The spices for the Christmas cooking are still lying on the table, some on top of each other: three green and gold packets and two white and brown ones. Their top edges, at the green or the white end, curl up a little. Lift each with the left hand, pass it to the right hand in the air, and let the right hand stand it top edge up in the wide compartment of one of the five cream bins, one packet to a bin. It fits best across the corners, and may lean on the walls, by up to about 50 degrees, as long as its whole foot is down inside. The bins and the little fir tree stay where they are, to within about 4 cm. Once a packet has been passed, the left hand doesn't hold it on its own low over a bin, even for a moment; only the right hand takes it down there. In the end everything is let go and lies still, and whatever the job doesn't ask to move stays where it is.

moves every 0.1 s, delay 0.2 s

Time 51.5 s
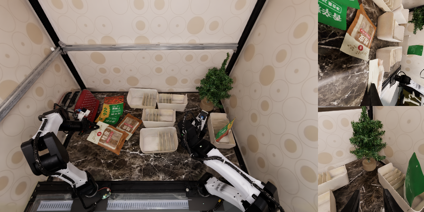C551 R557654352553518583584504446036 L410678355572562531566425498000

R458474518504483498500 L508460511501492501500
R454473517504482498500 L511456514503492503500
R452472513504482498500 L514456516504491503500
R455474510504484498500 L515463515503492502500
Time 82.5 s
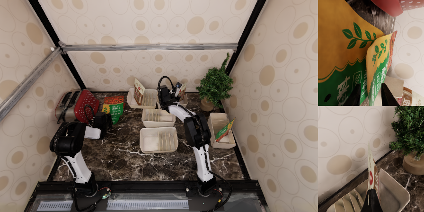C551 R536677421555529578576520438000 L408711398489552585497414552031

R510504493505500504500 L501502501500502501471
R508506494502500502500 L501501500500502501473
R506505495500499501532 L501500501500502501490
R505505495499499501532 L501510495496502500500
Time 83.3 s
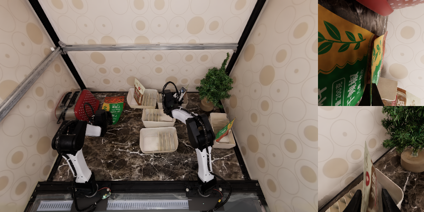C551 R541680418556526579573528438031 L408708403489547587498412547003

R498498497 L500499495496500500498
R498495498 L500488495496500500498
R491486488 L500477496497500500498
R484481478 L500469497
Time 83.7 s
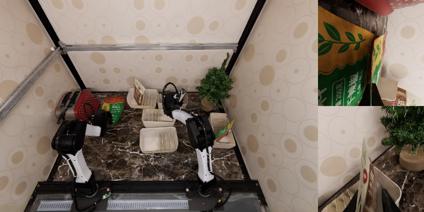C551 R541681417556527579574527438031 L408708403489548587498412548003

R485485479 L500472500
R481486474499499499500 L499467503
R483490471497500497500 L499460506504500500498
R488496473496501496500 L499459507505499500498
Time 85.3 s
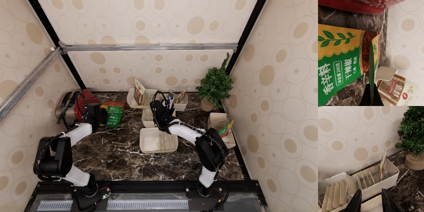C551 R518663392536520591590519460031 L409691392494562578507422562002

R491495489499497493500 L508422519525504502499
R491496489499497493500 L509422519525504502499
R492496490500498495500 L508422520525503501498
R498498496 L507425522525502501498
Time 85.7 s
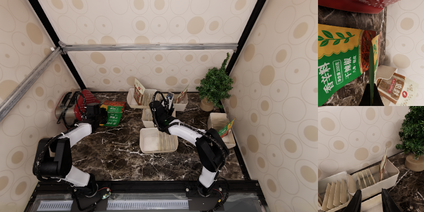C551 R517662390535520592591516462031 L410690391495562578509422562002

R501502499 L506431522524501500498
R491497489499497495500 L510422517525504502498
R491497489499496495500 L510422517525504502498
R492497491500497496500 L508426517524503501498
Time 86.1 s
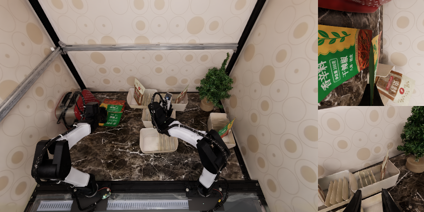C551 R515661389533518592592514464031 L410687391495560580511421560002

R487493487500495495500 L509428514523504502498
R489495489500496496500 L508440512519504502498
R481491480499492493500 L512435508518507503498
R477487476500490492500 L515428506519509503498
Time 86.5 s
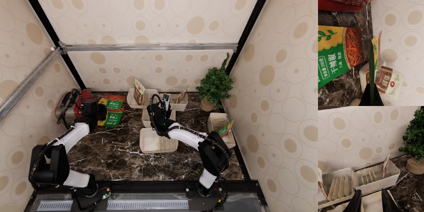C551 R512660385530517594594510469031 L412678392497554584514417554002

R473485471500488490500 L518422503519511504498
R480489480499491492500 L515430505519508503498
R489495490499496494500 L511441507518506502498
R487496488499495493505 L513446505515507502498
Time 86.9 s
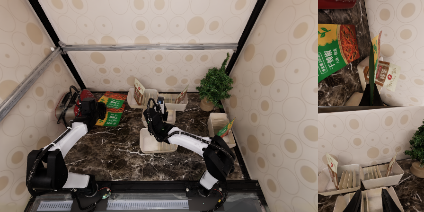C551 R504655377519515597598504480031 L415671390502553585521417552002

R479492480499491491505 L516445502513509503498
R472487472499488489500 L520437500513512504498
R479490478499491491500 L517437503516510502499
R480491479498491490500 L518439501515511502499
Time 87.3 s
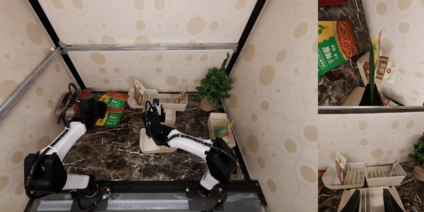C551 R499652372513514598599499487036 L418667389506555583526419552002

R478492478498490488500 L519444499512512503499
R471487472498488487500 L522446497510514503499
R477486478499490491500 L519448500511511502499
R478483479500490491500 L519450499511512502499
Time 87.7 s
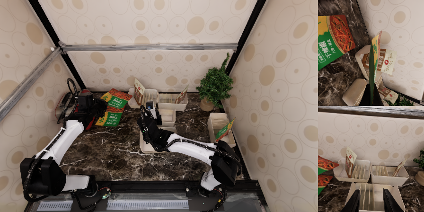C551 R492649365503514599599490499036 L422661386513556581534420550002

R477483478499490490500 L520452498510513503499
R470481472499487489500 L523450496509515503499
R475484478499490492500 L519453500510512502499
R477487479499490491500 L520457500509512502499
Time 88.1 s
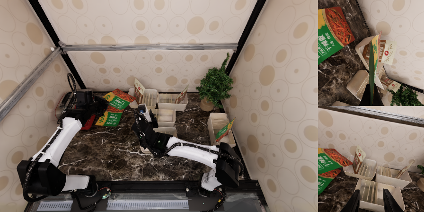C551 R485645357493514599598482510036 L426656383521560577542423549002

R476488478499489490500 L521462500507513502499
R470485473499486489500 L523463499505514503499
R474488478499488491500 L520465502507512501499
R475492483499489491500 L521465500506513502499
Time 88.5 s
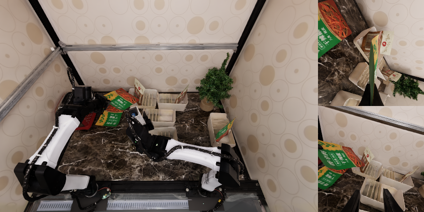C551 R478640350484515597595475520036 L431650380527563573549426546002

R475496487498490490500 L522467499505514502499
R473497488498490490500 L524465499505514502499
R476501491498492492500 L520469501506512501499
R481508498498494492500 L517473501506510501499
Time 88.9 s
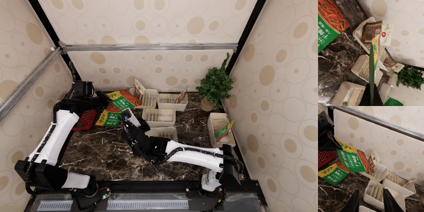C551 R472634344475516596591470529036 L435645377533568566557430543002

R484511503498496494500 L515475503506509500499
R485510506499497495500 L516475504507509500499
R486507507499497497500 L516474505507509499499
R487506508499497498500 L515473505508508499499
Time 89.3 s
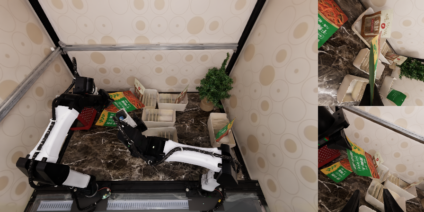C551 R468634343472518594588466533036 L439642375536571560563434541002

R488503509 L515473506508508499499
R487502509 L515475506508508499499
R487502508 L514476507508507498499
R488502506 L512479508508505498499
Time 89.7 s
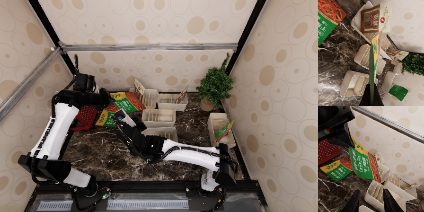C551 R467635345471519594587463534036 L441640373538574556566436539002

R489501504 L510480509509504497499
R490501504 L509480511510503497499
R490501504 L509479512510503497499
R492501503 L509479513511502496499
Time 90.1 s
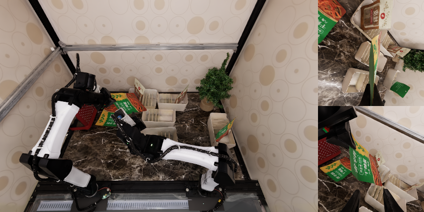C551 R467635345471519594586463535036 L442640372539575553568438538002

R495501501 L508480513510502496499
R498499500 L506484511509501497499
L504487509507501498499
L502490507506500499499
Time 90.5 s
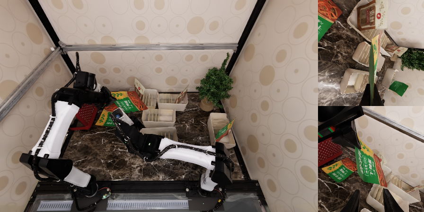C551 R464636346469520593586464536036 L443638373541573555568435535002

L501493505504500499499
L500497503
hold
hold
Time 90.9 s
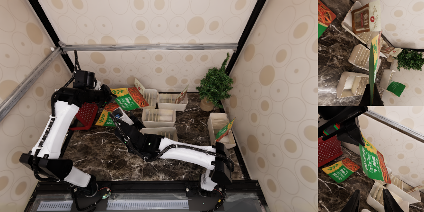C551 R464636346469519593586464536036 L444635375543569558567433531002

hold
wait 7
R496501505502499492500
R492501509505497484500
R488503513506496479500
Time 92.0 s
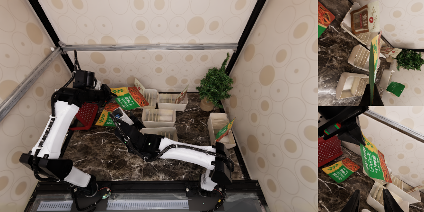C551 R464636346469519593586464536036 L444635375543569559567432530002

R487507513506495476500
R486506514506495478500
R486506514505495480500
R488506517503496486494
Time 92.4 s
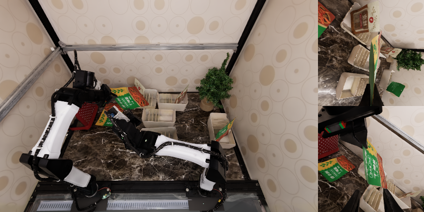C551 R461635350470519594578448535036 L444635375543569559567432530002

R489507520502497491494
R490508522501498495488
R490508523500498497491
R491506516500498499488
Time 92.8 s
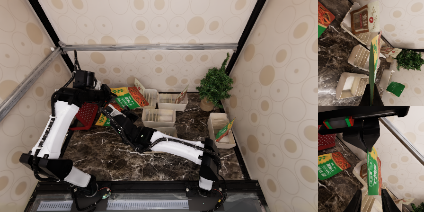C551 R458637357471520594569437535029 L444635375543569559567432530002

R492503509500498499492
R494501502500498500481
R495500500500498500485
R499499501
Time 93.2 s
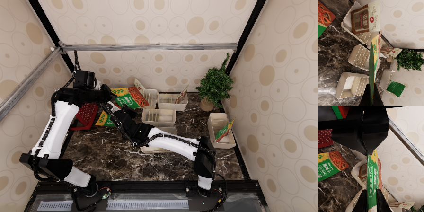C551 R456639362471521593567435536010 L444635375543569559567432530002

L499501498
L499501498
L499501498
L500501498500500501524
L500501498499500501524
L499501499499500501517
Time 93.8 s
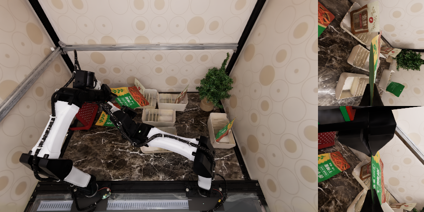C551 R456639362470521593567435536001 L444635375543568559567432530005

R500496499 L500504500
R501495499 L500506501
R501495499 L500505502
R501495499 L493495493498500500507
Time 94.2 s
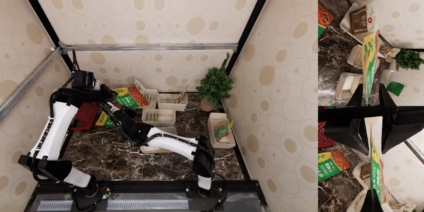C551 R455640362469522593566435537001 L444633374543568560567432529025

R501495499 L486484485499500500507
R502495500 L486481483
R517494503497500505500 L483488483500497500500
R531492505493499507500 L483498483499495499500
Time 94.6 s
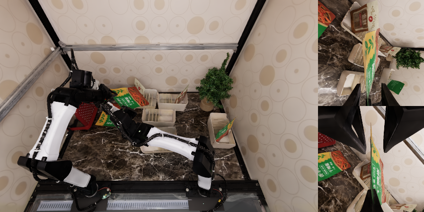C551 R455640362469522593566435537001 L443631372543568559567432529031

R543491505490498509500 L481502483499493498500
R551490504487497510500 L481518490499489497500
R549493502486496511500 L482531498500485496500
R543500500485494510500 L483540507501482496500
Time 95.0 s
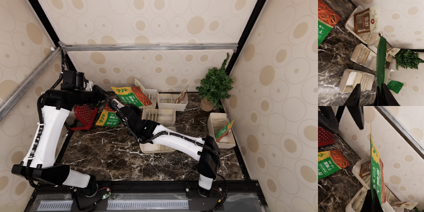C551 R463638365469525592569440540001 L438630367541568561566432532031

R538509499483493509500 L482537514504480496500
R535513499482493509500 L482531519507478495500
R533512499482493509500 L482529519509478495500
R533511498482493510500 L482528518509478495500
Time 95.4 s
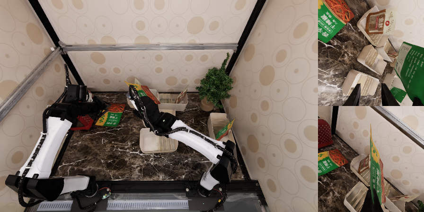C551 R479633369465531588575453546001 L434645365534570562559433544031

R532509498483493512500 L481528518509478495500
R531507497483493512500 L481527518509478495500
R529507497483492513500 L481528516509478494500
R528507498483492514500 L481528515510478494500
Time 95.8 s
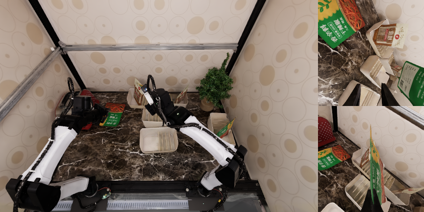C551 R492634373461541583578467553001 L429659367523568569548430553031

R524504497484492514500 L482525513510479494500
R523500497484492515500 L480524512511478493500
R522495497485492516500 L479524512512478493500
R519491498486492517500 L480522511511479493500
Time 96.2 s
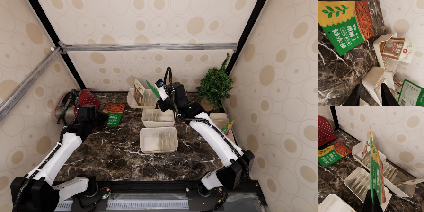C551 R505637377457549576581483557000 L424673368512566574536428559031

R518494500486493517500 L478522510512479493500
R516500502484492517500 L476522510513478492500
R512505502483492516500 L477522508511480493500
R513508503482492517500 L476525507511479492500
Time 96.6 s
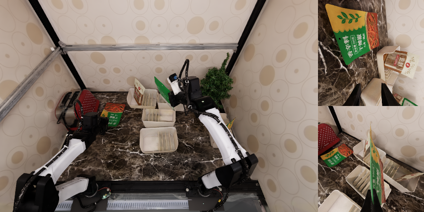C551 R517634380450550571582500557000 L419684369502561579522423560031

R514506502481492518500 L475525508512479492500
R511504500483492517500 L475523506511480493500
R502502496488492513500 L477520507510482494500
R491502489491492510500 L480512508511485495500
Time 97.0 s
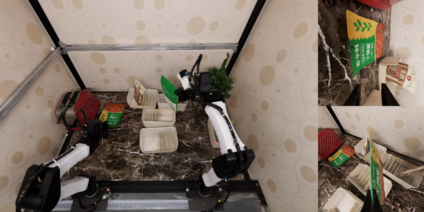C551 R526636385444553564581518556000 L414696369493558581508419558031

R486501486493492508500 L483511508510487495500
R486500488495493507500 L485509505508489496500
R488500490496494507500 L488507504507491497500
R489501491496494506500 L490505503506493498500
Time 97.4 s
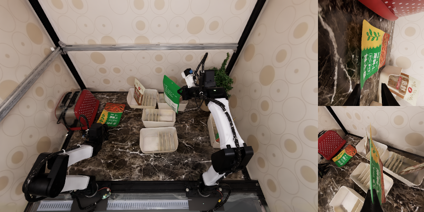C551 R529636386441554561579525556000 L411703370486555583499417555031

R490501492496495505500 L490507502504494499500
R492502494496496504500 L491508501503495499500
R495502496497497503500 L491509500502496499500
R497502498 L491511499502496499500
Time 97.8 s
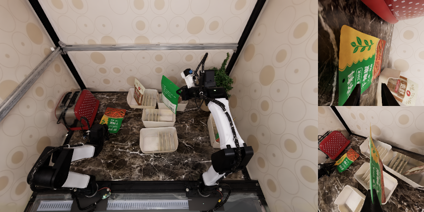C551 R527636384437552558576529558000 L410705372484552584496415552031

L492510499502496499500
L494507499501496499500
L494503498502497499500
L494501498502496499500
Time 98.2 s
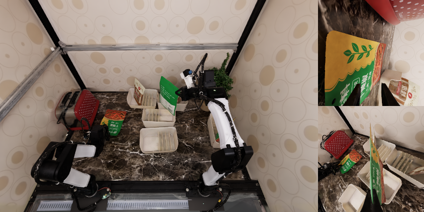C551 R526636384434552555574532559000 L409708372483551584496414551031

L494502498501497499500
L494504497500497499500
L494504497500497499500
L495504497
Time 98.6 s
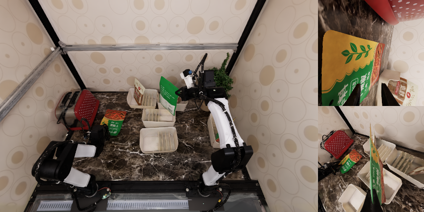C551 R526636384434552555574532559000 L409708372483550585495414550031

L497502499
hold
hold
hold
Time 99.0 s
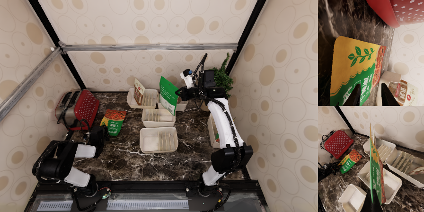C551 R526636384434552555574532559000 L408709372482550584493414550031

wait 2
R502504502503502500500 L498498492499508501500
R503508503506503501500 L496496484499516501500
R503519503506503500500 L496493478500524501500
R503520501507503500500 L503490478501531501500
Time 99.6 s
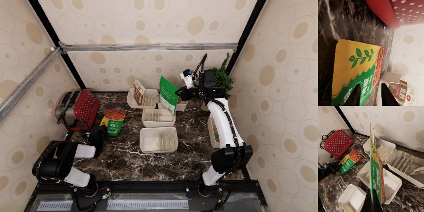C551 R526638384434552555574532559000 L406709370482551584493414550031

R503517502509502500500 L510492479500535501500
R503517503510502501500 L515495477499538501500
R504518505510502500500 L518496474498539500500
R504519505510503499500 L519496472499540499500
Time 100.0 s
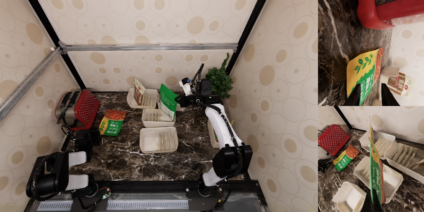C551 R526651383435554554575534557000 L398706364496549587502413549031

R502518504511503497500 L519494474500540499500
R500517503512504495500 L519491477502539499500
R495515497512503494500 L521499483503532499500
R487515492512501494500 L523510488502525498500
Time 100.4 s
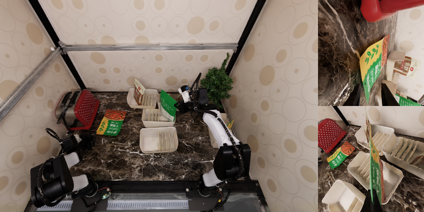C551 R526664383437554555576532556000 L396706356520552583516415550031

R487510491511500494500 L524517494501517497500
R491507493509500495500 L518514500503512498500
R497502496507501496500 L515510506505508500500
R499503497506501496500 L513507509506507500500
